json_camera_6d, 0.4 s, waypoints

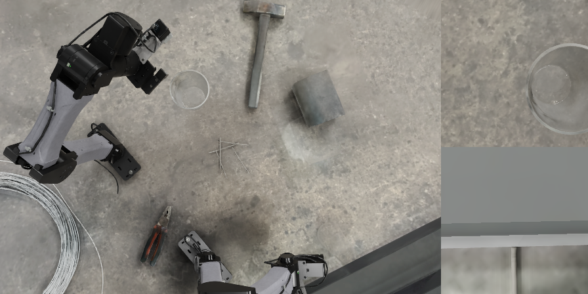R 227 427 1100, 22 55 81, -91 42 -4, 5. L -168 -210 833, 34 -26 90, 65 76 -3, 92. Camera 1134, 0 -5 -100
{"right": {"position": [0.227, 0.427, 1.100], "rotation": [0.360, 0.723, -0.590, -0.908, 0.418, -0.042], "gripper": 0.005}, "left": {"position": [-0.168, -0.210, 0.833], "rotation": [0.674, -0.603, -0.427, 0.654, 0.755, -0.033], "gripper": 0.092}}

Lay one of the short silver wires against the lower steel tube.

{"right": {"position": [0.224, 0.413, 1.074], "rotation": [0.428, 0.692, -0.581, -0.863, 0.503, -0.036], "gripper": 0.005}, "left": {"position": [-0.168, -0.209, 0.833], "rotation": [0.674, -0.603, -0.427, 0.654, 0.756, -0.034], "gripper": 0.092}}
